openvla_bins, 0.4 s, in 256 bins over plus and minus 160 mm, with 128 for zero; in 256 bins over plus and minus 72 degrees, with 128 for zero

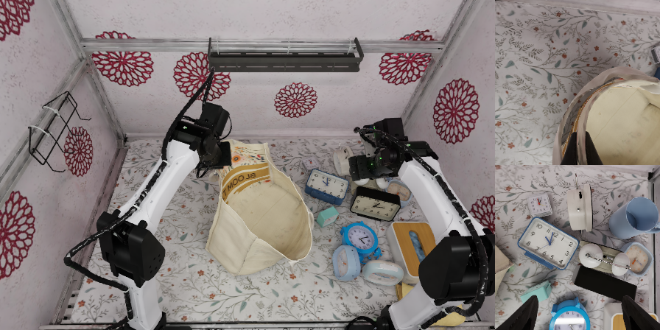R 354 15 866, 6 16 99, 99 -10 -4, 82. L -87 -9 845, 9 19 98, 99 -10 -7, 7. Camera 891, 0 -64 -77

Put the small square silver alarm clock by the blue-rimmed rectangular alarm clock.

128 128 128 128 128 128 225 118 125 131 128 128 128 0
